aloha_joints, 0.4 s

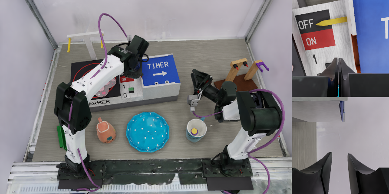R joints 1 98 22 73 -47 -90, 388 -193 151, 65 76 -1, 3 -1 100, 25. L joints -35 111 101 -52 -17 -28, 389 75 158, 54 -2 -84, -5 -100 -1, 0. Camera -193 7 938, 51 2 -86, -1 -100 -3
[-0.618, 1.935, 1.768, -0.916, -0.298, -0.481, 0.00, 0.024, 1.706, 0.388, 1.276, -0.825, -1.577, 0.29]

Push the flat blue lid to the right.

[-0.619, 1.931, 1.763, -0.871, -0.314, -0.473, 0.00, 0.024, 1.706, 0.388, 1.276, -0.825, -1.577, 0.28]
